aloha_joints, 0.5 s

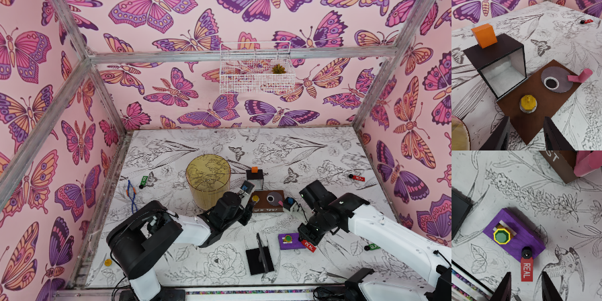R joints 30 69 44 -53 -3 -16, 183 -184 92, 13 15 -98, 72 -69 -1, 30. L joints -48 100 36 35 -5 -3, 305 -11 86, 66 -59 -48, -66 -75 1, 36. Camera -117 66 887, 64 0 -77, -2 -100 -2
[-0.836, 1.738, 0.626, 0.612, -0.095, -0.053, 0.39, 0.520, 1.205, 0.763, -0.932, -0.059, -0.273, 0.32]

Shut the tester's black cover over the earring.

[-0.842, 1.721, 0.619, 0.615, -0.105, -0.051, 0.40, 0.520, 1.205, 0.763, -0.932, -0.059, -0.273, 0.33]
